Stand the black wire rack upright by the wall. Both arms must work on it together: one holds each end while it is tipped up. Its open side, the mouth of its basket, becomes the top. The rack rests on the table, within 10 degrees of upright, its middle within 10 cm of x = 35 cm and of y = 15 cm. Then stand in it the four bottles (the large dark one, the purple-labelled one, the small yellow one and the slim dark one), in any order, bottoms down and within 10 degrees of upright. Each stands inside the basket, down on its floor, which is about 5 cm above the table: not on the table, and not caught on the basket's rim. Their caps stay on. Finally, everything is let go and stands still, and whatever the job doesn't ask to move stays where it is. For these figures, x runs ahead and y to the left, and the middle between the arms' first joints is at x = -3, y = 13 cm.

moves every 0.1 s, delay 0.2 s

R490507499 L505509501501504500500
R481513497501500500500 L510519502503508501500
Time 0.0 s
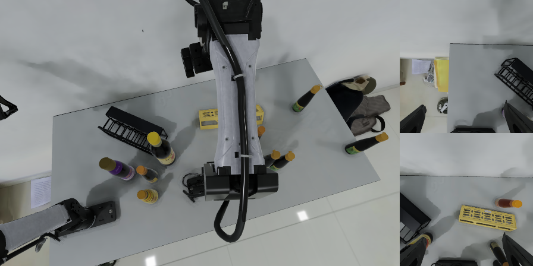C568 R504601342486588545596501527092 L373600305487588546596499529092

R472518495502501501467 L517526502505512501472
R470517492504503501467 L523526501507516501472
R473514492504505501484 L525523502507517501486
R474515493504506501473 L525525503506518500467
R473517495504506501473 L526527504506518500468
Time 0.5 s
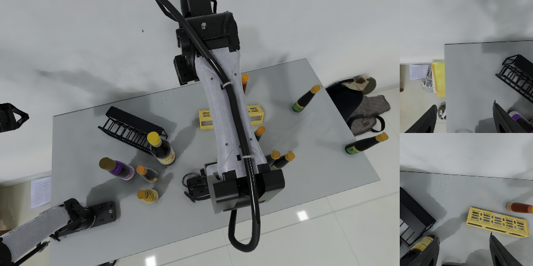C568 R493609340483588544595502532059 L376611306490586550598500521064

R473518494504506501487 L526528504507518499485
R473518494504507501500 L527527504507519499500
R472517495505507502500 L528528504507520499500
R473517496505507502500 L528528504507520499500
R474517496504507502500 L528529504507520499500
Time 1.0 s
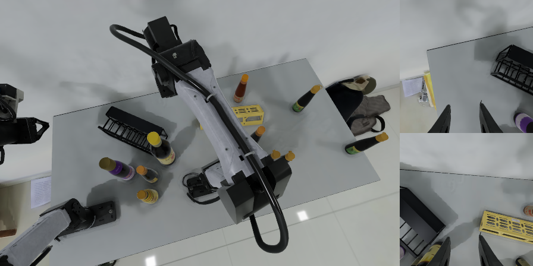C568 R478619337483587547594501533032 L383625307499583556600499502032

R473518496504507501500 L529530504508520498500
R472519498504507501500 L529530504507519498500
R472522498504507501500 L529531504507519497500
R472523499504507501500 L528531506507518497500
R472522498504506500500 L527531506506518497500
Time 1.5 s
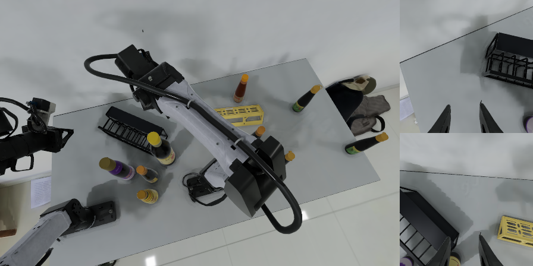C568 R464628334482584551595501532032 L391640309512578561598499481032

R471522498503506500500 L526532506504516497500
R470522498504506500500 L524534507503514497500
R471521499504506501500 L523534507503512497500
R473521499504505501500 L519528506501508498500
R477518499504505501500 L515522505500506498500
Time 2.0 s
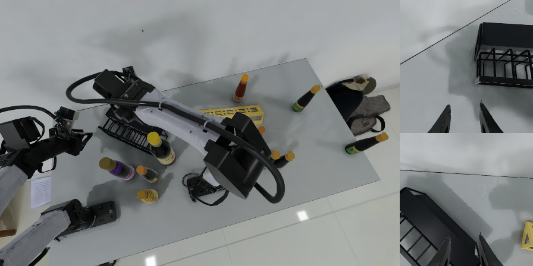C568 R450638332482583553595500531032 L398655313524573564594500465032

R480515499504505500500 L511515505500504498500
R484512500503505500500 L508512504500503498500
R489507502503504501500 L508508502
R489503503504504502500 L507504502
R489501503504503502500 L506501501
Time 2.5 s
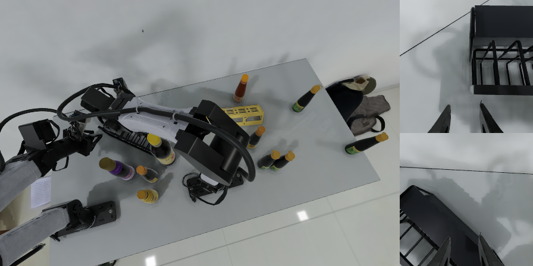C568 R441647330484582555596499529032 L401664316527573563592500460032

R490503502503502501500 L506499501
R491502502503502501500 L506499501
R490500502503502501500 L506499501
R490500502503502501500 L505499501
R489499503503503502500 L504499500
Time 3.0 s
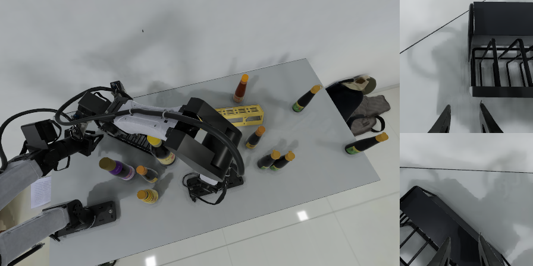C568 R438650329484581556596499529032 L402665316528573563592500460032

R490496504504503503500 L503499500
R492493505504502503500 L503499500
R494491505504502503500
R495492504503502502500
R495492504503502502500
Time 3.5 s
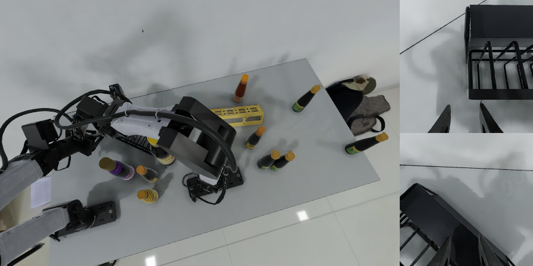C568 R436652329485581556596498528032 L403664316529572563591499459032

R495492504503502502500
R495492504503501502500
R495494503
R497496502
R498498501
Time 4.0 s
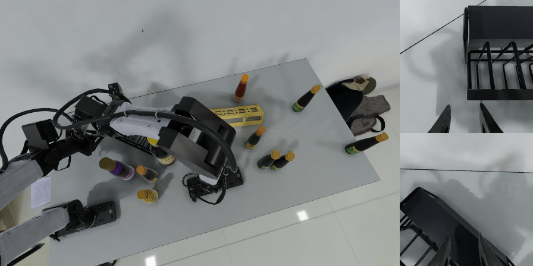C568 R435650329485580558596499527032 L403664316530572563591499458032

hold
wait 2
L504506508
L508512515
L509519515
L505520514497497501500
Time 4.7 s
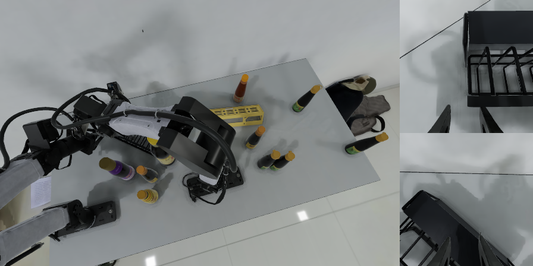C568 R435650330484579559596499527032 L404665318530571564590500457032

L502517512498497501500
L500515511498497501500
L498508508499497502468
L497503505499497502468
L496498505501498502490
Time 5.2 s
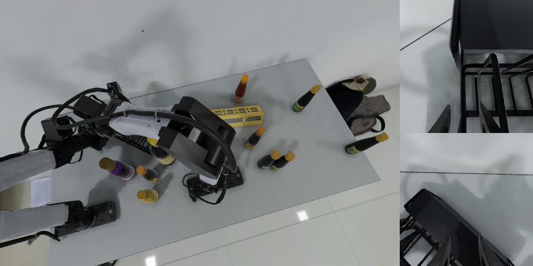C568 R435650330484579559596499527032 L408672323532572562590497457021

L497498505
L497498504
L497498504
L492498504500496500498
L487498504500493500498
L479498503500489500498
L472498503500485500498
L466498502500481500498
L465499499500480500498
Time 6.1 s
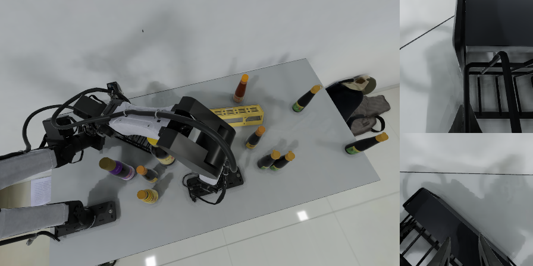C568 R435650330484579559596499527032 L406673324528572563592499461003

L465499497500480500498
L464498496500479500497
L465498495500479500498
L465498494500479500498
L466498494501479500498
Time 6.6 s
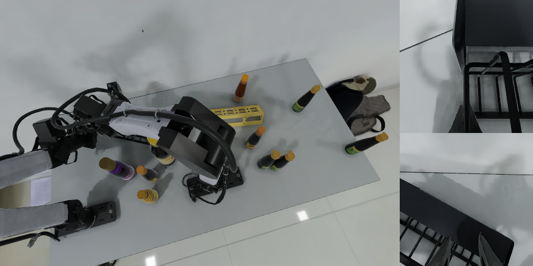C568 R435650330484579559596499527032 L395673324514573567598499481003

L466498494501478500498
L468499493500479500498
L471498494500481500498
L476498494500483500498
L479498494501485501498
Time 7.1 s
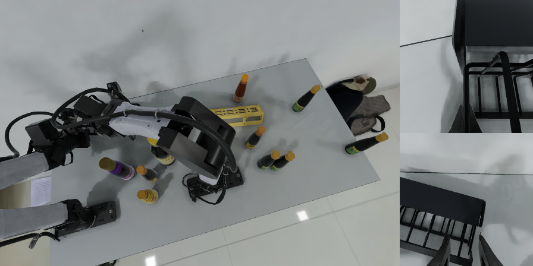C568 R435650330484579559596499527032 L384673323498573569600499504003

L480498495501486501498
L480498494500487500497
L482498495501489500498
L482498495501489500498
L483498495501489500498
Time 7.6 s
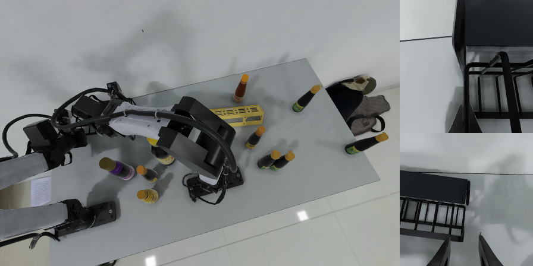C568 R435650330484579559596499527032 L380673322489573568599499517003

L486498496500490501497
L489498497501493501498
L491498497501495501498
L492498498501496501498
L493498498501496501498
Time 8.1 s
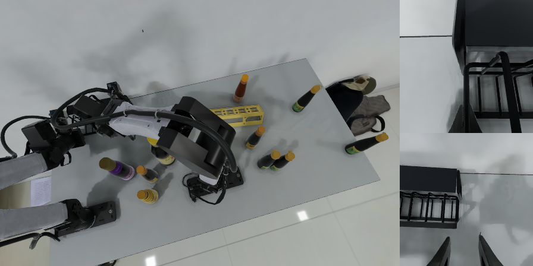C568 R435650330484579559596499527032 L377673322484573567597499524003

L493498498501496501498
L493498498501497501498
L495498498
L497498499
L499498499
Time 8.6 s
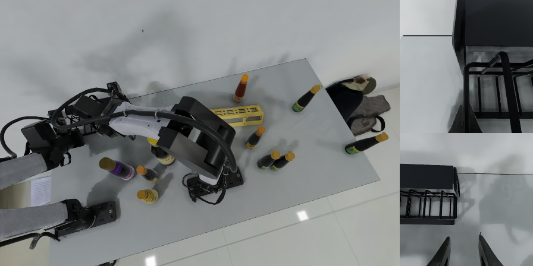C568 R435650330484579559596499527032 L376673321482573566596499527003

hold
hold
hold
hold
L500498501
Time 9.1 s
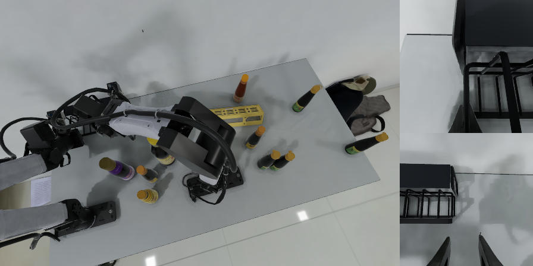C568 R435650330484579559596499527032 L375673321482573566596499528003

L500498502
L500499502
L500499501
hold
R496511498 L500499502
R491522496
R490537497 L500499501
R495546498498502497500
R503542499498503496500
R506536502498503496500
R506529506499503497500
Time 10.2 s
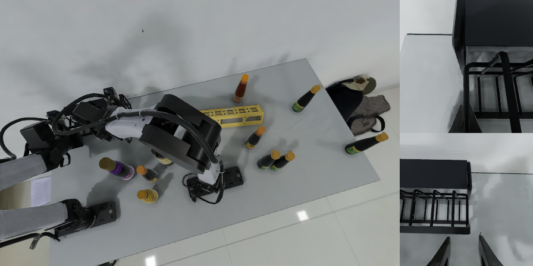C568 R428658330481578559596502528032 L375673321482573566596499528003

R507528507499503497500
R510526507499502496500
R512523507499502496500
R513521507498502496500
R513520506498502495500
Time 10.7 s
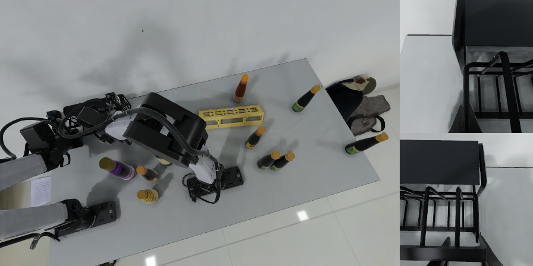C568 R424666332480578559596503528032 L375673321481572567596499528003

R513516504498501496500
R512515505499501496500
R512514506499501497500
R513516507499502496500
R514516507499502496500
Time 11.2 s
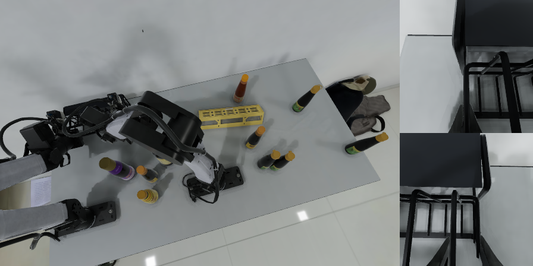C568 R424669334481578559596502528032 L375673321481572567596499528003

R514513506499502497495
R514510505499502497495
R514509504499503497490
R513508504499503497490
R512508503499503497490
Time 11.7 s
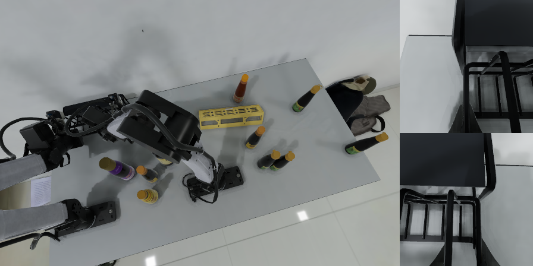C568 R424672334481579559596501529026 L374673321481572567596500528003

R511508502499502498490 L502500501
R510507501499502498492 L502500501
R508506500499501498494
R505504499499501499495
R503503499499500499495
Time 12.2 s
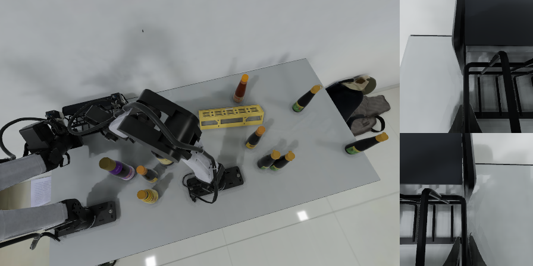C568 R426673336483579559596500527007 L374673321480572566596500529003

R503502499
R503502499
R503502499
R503502499500500499505
R503502499
R503502499
R503502499
R503502499
R502502499
R502502499
R502502500
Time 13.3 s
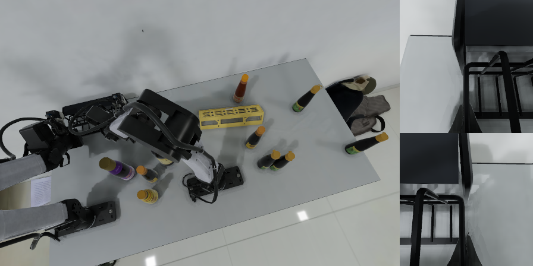C568 R426673336483579559596501527003 L374673321480572566596500529003

R502502500
R502502500
R502502500
R502502500
R502502499
R504497499496500498500 L503495500501500500509
R507492499492500497500 L505490500503500500500
R509482499486500497500 L508480501506500501500
R510475500482500497500 L510473501509499503500
R510473500480500496500 L510473499511498503500
R508473500480498497500 L509476497512496503500
R505474501480497498500 L508481496512494503500
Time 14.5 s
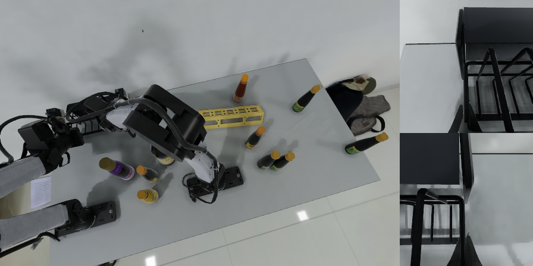C568 R432669334490589544597499523003 L379667322484569571597499523003

R504475503480497498500 L506484495512493503500
R500478505482496498500 L503488494510492503490
R498480506484495499500 L502493492508492502497
R497483508490495501500 L501496492504493502500
R497485507493496502500 L501498492501494502500
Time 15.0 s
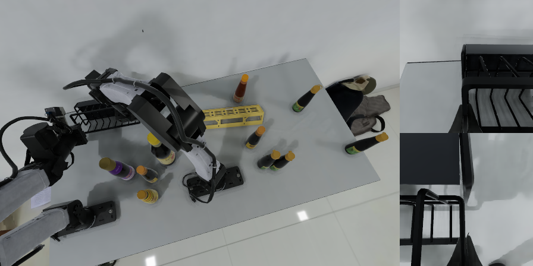C568 R439662332500599512598497520003 L385658323483555582598498521003

R496485507497497503500 L501498492496495501500
R496484508501497504500 L500498493491496499498
R497483509504498504500 L501496496486496498498
R498481512507498503500 L502496498484496497498
R501480512508498502500 L505495498482497496498
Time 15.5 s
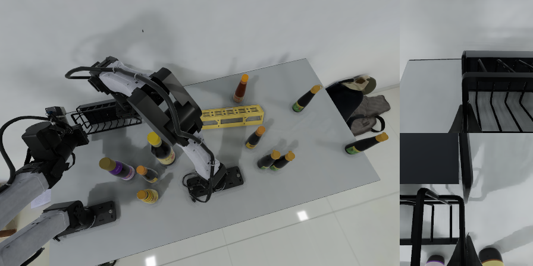C568 R441660331502600498597499522003 L387656321482560578597499524003

R504480513509499502500 L507496499480498495497
R506480514510500502500 L509497500479498495498
R508481514510500502500 L510498501479499494497
R508482514511501501500 L511499501479499494497
R508483515512501501500 L511500501478499494497
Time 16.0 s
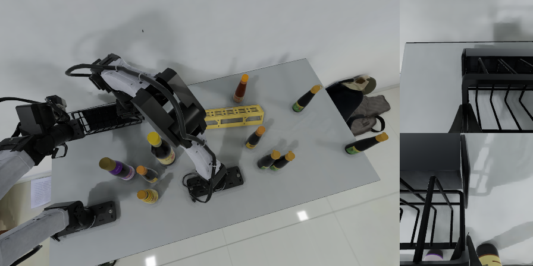C568 R443657330500600498597501524003 L389653320485582556597500526003

R509485517512501501500 L512500501479499494497
R510486517512501501500 L512501502479499494497
R509487517512501500500 L512502501481499494497
R509488517512501500500 L512503501482499494498
R508488517512500499500 L511503500485498494498
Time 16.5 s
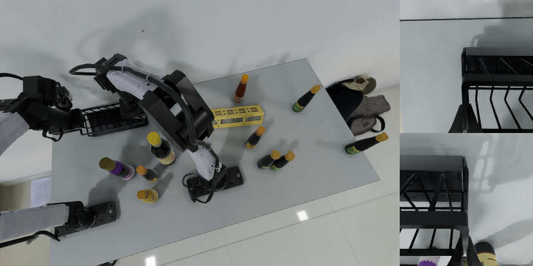C568 R446656330497600500597502524003 L392652320491596526597502525003

R508489517512500499500 L511503500487498494497
R507489518511500499500 L510502500489498495498
R506489518511500499500 L510502500490499495498
R506489518511500499500 L510502500492498496498
R506490517511500499500 L509503499492498496497
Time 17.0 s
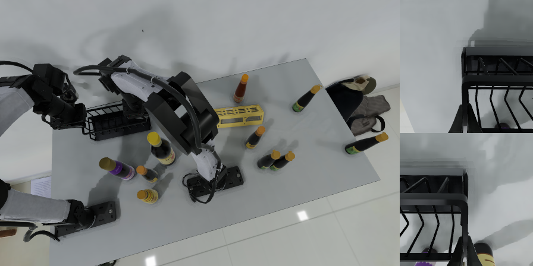C568 R448656330496600502597503523003 L394653320496600506597502525003

R505492516511500499500 L509505498494498496498
R504494516511500498500 L508508498495498496498
R504494515510500498500 L507507497496498497498
R503497515509500498500 L507510497497498497498
R502499514509500498500 L506512496497499497498
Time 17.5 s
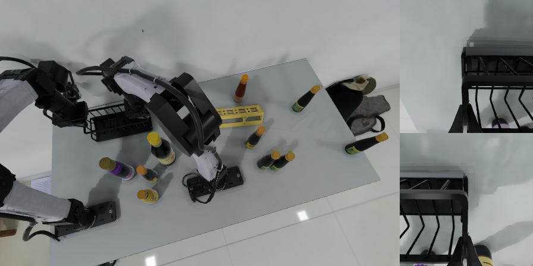C568 R449656330496600504597503523003 L395654321498600500597502525003

R502499514508500498500 L506512495496498497498
R502499514508500498500 L506512494496499498498
R502499513507500498500 L506512493496499498498
R502499513507500498500 L506512493496499498498
R502499513507500498500 L505512493495498498498
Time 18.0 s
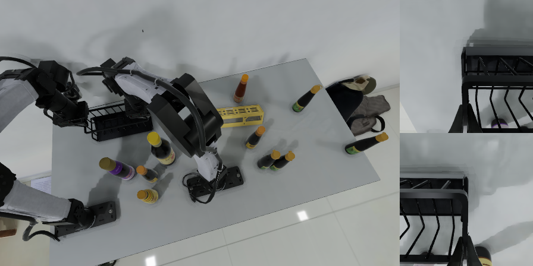C568 R449656331495600506597503523003 L395654321498600500597501525003

R502499513507500498500 L505512493495498498498
R502499513506500498500 L505511493496499498498
R501499512506500498500 L504510493496499499498
R500499511505501499500 L503508493496499499498
R499499510504501499500 L501506493496500500498
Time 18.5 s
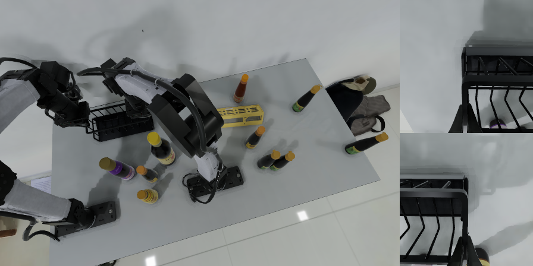C568 R450656332497600508597501524003 L396655321500600499597500526003

R499499510504501499500 L501506494497500500498
R499499510505501500500 L501506495
R499499509504501500500 L501506495
R499499508504501499500 L501506495
R499499508503502500500 L501506495497501500498
R499499507503502500500 L501506495
R499499507503502500500 L501506495
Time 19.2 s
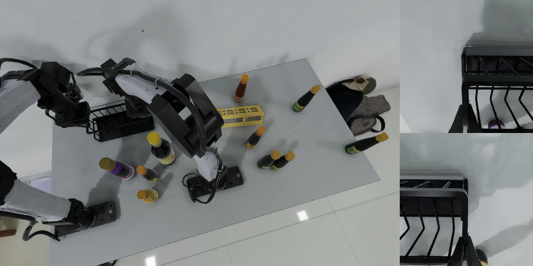C568 R450656332497600509597501525003 L396655321501600500596500527003

R499499507503502500500 L501506495
R499499506503502500500 L501506495
R499499506503502500500 L501506495497501500498
R499499506502502500500 L501505495497501500498
R499499506502502500500 L501505495497501500498
R499499506502502500500 L501505495497501500498
R499499506502502500500 L501505495497501500498
R499499505502502500500 L501505495497502500498
R499499505502502500500 L501505495497502500498
R499499505502502500500 L501505495497501500498
R499499506502502500500 L501505495497501500498
R499499505502502500522 L501505495497501500521
R499499505502502500522 L501505495497501500521
R500497499500501500512 L499503498498501501514
R495494494 L494494504503500502500
R494494494498499503500 L494493505504499503500
R494494494498499503500 L494493505504499503500
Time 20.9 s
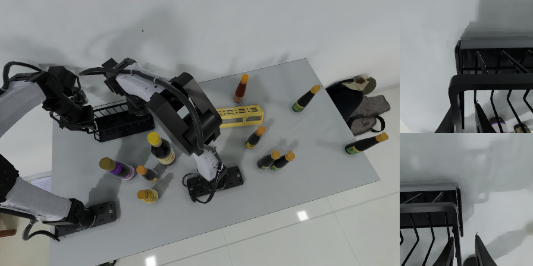C568 R451657336500599514597497523024 L398659319503600494597499525022

R494481493498499504500 L494478504503499502500
R494468493499499504500 L495463504503499502500
R494454496502499504510 L496450510505499502517
R494446498504499505510 L496446514508499502517
R501447497508496507513 L498452507510502502521
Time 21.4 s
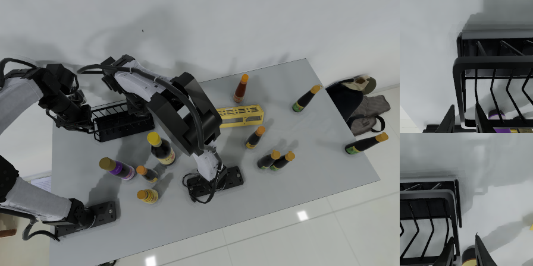C568 R452654334502600509597496522026 L398653317503599490597500525027

R509453496512493508509 L502458498512505502514
R521462493515489508507 L506461486514509503516
R532472491517487506500 L512463479516513503510
R527484494513488503500 L511474479512511503505
R530489497513488502500 L511481475510512502500
